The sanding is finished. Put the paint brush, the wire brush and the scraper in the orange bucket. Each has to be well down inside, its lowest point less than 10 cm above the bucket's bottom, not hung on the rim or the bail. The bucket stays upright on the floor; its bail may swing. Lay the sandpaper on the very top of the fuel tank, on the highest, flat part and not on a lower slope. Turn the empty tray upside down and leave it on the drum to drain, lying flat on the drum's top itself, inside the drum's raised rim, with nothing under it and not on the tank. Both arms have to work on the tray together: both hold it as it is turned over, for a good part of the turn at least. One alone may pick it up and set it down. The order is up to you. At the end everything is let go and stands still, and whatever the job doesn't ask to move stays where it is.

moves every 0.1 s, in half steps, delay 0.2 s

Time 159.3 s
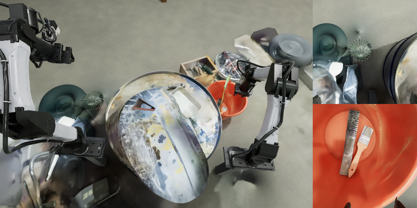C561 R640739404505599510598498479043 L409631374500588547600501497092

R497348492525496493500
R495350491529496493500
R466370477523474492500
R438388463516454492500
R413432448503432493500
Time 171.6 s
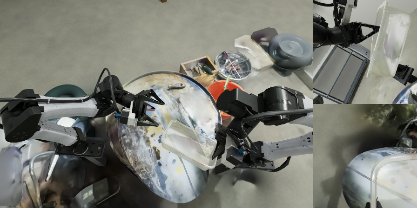C561 R549639278459574446413487548003 L506640312586494449478585453087

R496510498 L487508473509512495500
R497510497 L491508485503508497500
R498510499 L492508488
R499508497 L494512489
R499506497 L497514492498504506500
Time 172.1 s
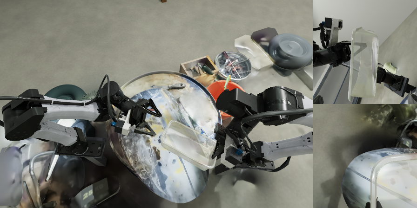C561 R549638278459573446413487548003 L504642306580493440479590461087

L499510493
L500506496
L499506497
L500504500
hold
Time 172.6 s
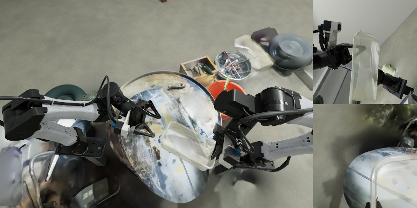C561 R549639278460574445413489548003 L503642304578493438478590462087

hold
hold
hold
L510490496501500498500
L518482493502500494500
L536476481504498495500
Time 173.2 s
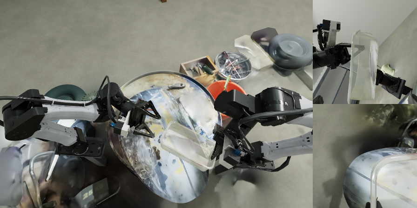C561 R548639277460574445413489548003 L503643304578494438477589461087

L553468477503496493500
L563462474505492489500
L566466478505490489500
L554476486503488493500
L541484496502488494500
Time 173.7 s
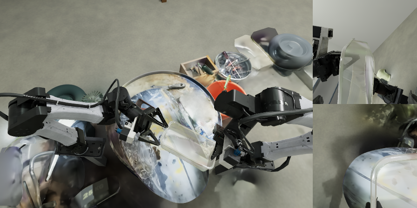C561 R548639277460574445413489548003 L509643296575495434472589463087

L528484505502488494500
L519478510503490493500
L515474511502490490500
L513472510502492490500
L513474510501494492500
